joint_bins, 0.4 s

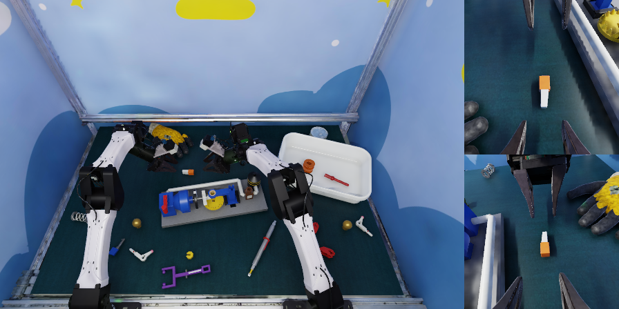R joints 22 145 119 -30 -52 -44, 495 34 71, 3 86 -51, 99 -9 -8, 37. L joints -1 156 143 -79 50 93, 507 168 47, -3 -76 -65, -100 5 -1, 37. Camera -125 -58 883, 64 -1 -77, -1 -100 0

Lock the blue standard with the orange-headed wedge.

131 134 129 134 129 131 100 128 128 128 128 128 128 97
